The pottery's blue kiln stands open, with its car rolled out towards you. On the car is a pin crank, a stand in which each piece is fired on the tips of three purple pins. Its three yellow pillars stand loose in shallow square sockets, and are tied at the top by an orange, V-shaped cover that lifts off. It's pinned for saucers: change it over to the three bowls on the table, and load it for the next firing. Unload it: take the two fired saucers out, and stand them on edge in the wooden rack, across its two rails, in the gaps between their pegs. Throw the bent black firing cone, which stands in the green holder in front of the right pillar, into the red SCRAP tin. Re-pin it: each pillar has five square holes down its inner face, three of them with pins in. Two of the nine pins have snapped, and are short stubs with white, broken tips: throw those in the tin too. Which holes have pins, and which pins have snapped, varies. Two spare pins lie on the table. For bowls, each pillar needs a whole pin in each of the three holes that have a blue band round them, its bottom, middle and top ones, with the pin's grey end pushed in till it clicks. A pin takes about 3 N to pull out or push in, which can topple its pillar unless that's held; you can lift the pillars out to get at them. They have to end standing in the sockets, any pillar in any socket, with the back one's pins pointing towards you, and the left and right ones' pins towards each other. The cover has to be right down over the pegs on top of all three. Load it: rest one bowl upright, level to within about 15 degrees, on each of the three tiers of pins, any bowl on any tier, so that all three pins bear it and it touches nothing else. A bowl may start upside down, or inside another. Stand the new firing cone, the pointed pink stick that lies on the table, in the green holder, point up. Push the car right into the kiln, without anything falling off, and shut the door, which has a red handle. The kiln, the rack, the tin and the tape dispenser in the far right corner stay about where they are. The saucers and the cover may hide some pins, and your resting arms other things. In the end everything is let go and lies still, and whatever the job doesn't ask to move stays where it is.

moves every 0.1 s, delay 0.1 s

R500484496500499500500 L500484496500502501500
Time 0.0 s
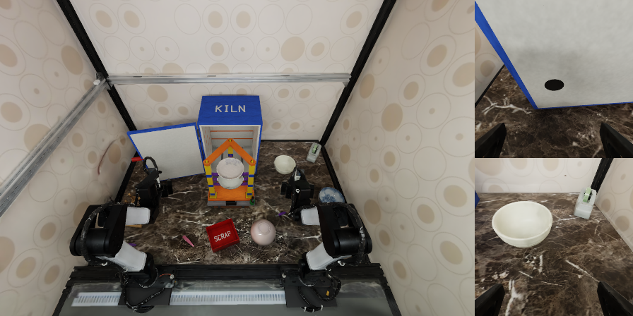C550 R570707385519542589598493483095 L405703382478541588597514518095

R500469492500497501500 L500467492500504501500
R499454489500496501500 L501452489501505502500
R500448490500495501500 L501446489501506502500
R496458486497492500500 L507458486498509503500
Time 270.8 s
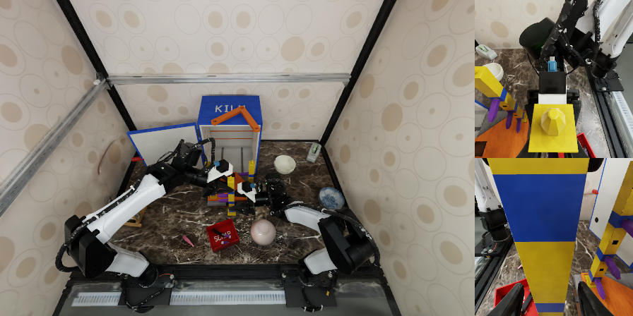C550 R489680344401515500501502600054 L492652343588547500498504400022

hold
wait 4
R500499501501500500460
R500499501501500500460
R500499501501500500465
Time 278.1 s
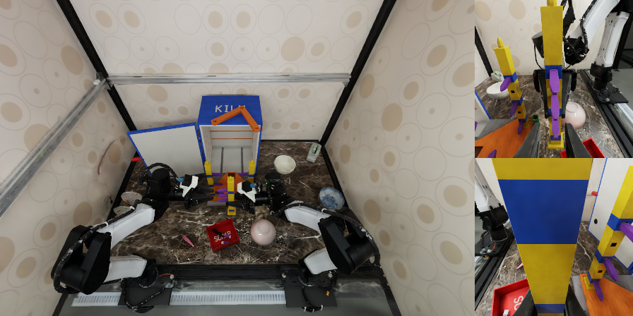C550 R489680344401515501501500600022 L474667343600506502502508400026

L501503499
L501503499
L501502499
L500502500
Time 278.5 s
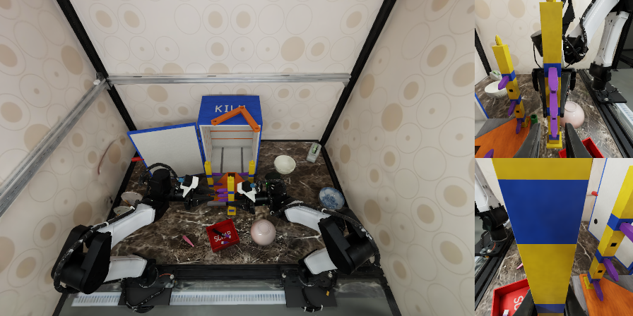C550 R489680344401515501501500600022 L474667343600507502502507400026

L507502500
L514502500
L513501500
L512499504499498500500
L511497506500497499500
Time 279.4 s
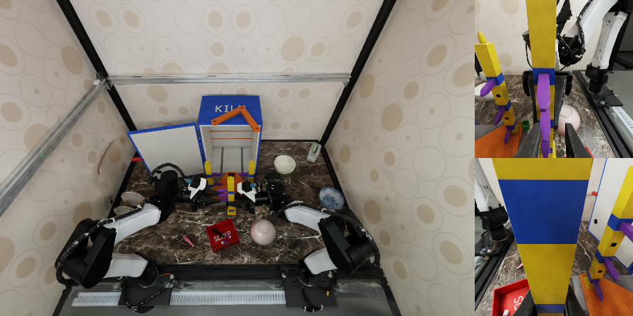C550 R489680344401515501501500600022 L480668341600507498498503400026

L509497506501497500500
L510496506501497500500
L509495507501497499500
L507494507502497499500
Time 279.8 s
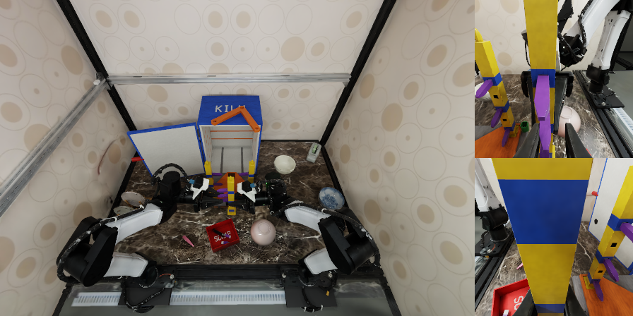C550 R489680344401515500500500600022 L483669341600508499499502400026

L504493508502497499500
L502493507502498499500
L502493507502498499500
L502493507502498499500
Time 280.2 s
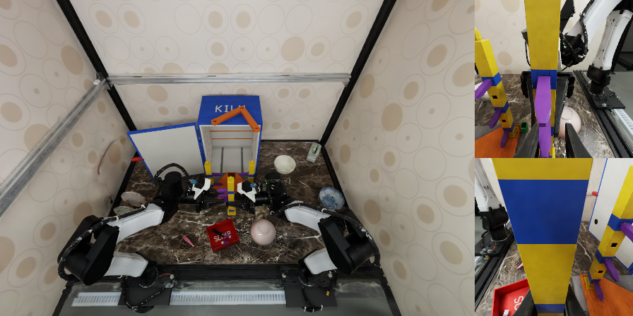C550 R489680344401515500500500600022 L484669341600508499499502400026

L502493507503498499500
L502493507503498499500
L502493507503498499500
L502493507503498499500
L502493507503498499500
L501494506502498499500
L501496504
L500498502
hold
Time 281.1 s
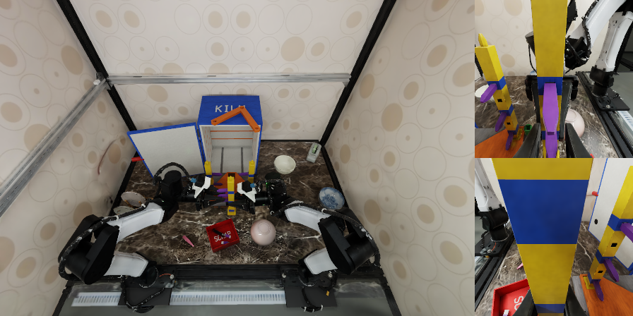C550 R489680344401515500500500600022 L484668342600507501501504400026

hold
hold
L500499501500500500474
L500499501500500500474
L500499501500500500490
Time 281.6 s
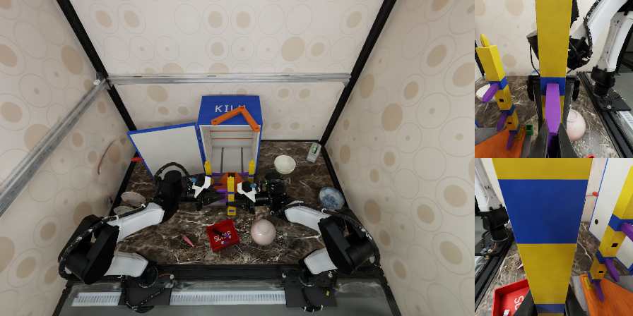C550 R489680344401515500500500600022 L484668343600507502502504400009

L500500499500501500491
L500500499500501500491
L500500499500501500491
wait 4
L496500499
L491500498
L487500498
L484500497
L482500496
L482500496
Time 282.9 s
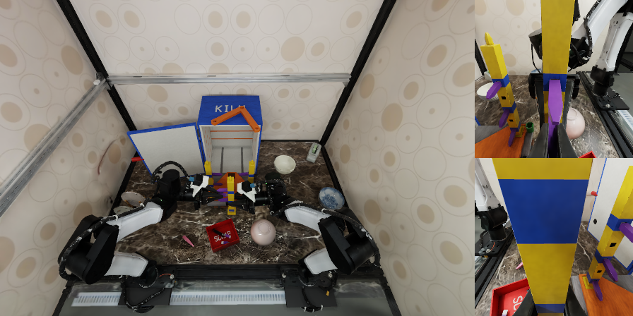C550 R489680344401515501501499600022 L482668343600507501501503400009

L482500495
L482502494
L477505494
L472506494
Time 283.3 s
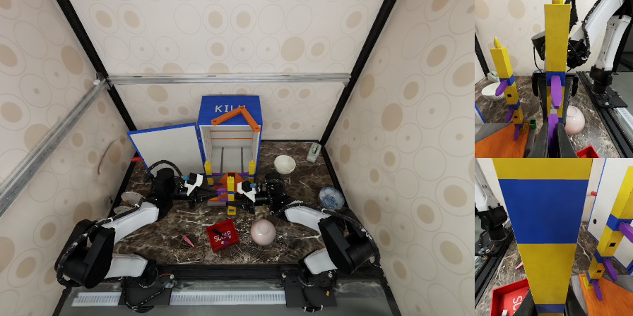C550 R489680344401515501501499600022 L478666344600506501501504400009

L472514493498501502491
L475521491498501502491
L484534490498502503491
L491543490498502503491
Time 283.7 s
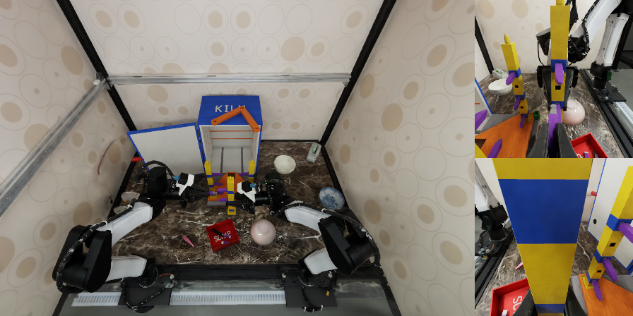C550 R489680344401515501501499600022 L470667345600506503502505400009

L496550492498502503491
L497552494498501503491
L498548495
L498544497503500502491
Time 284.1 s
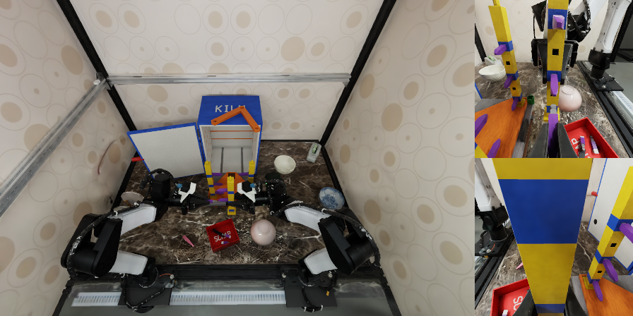C550 R489680344401515501501500600022 L468682343599510500500500400009

L498529497504500501491
L500523498505500501491
L503521497505499501491
L508519496503499501491
